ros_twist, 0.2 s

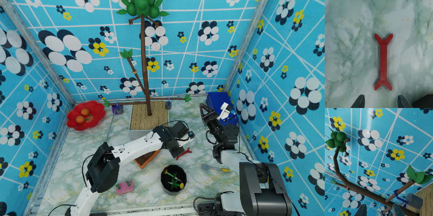R 398 -266 289, 90 37 24, 34 -24 -91, 29. L 280 -149 81, 15 -35 -92, -92 -38 0, 36. Camera -65 -43 839, 65 -4 -76, -7 -100 -1

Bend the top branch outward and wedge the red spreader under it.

right_twist: {linear: {x: 0.000, y: 0.000, z: 0.000}, angular: {x: 0.00, y: 0.00, z: 0.00}}
right_gripper: {position: 0.030}
left_twist: {linear: {x: -0.001, y: 0.002, z: 0.001}, angular: {x: -0.03, y: 0.00, z: 0.01}}
left_gripper: {position: 0.036}
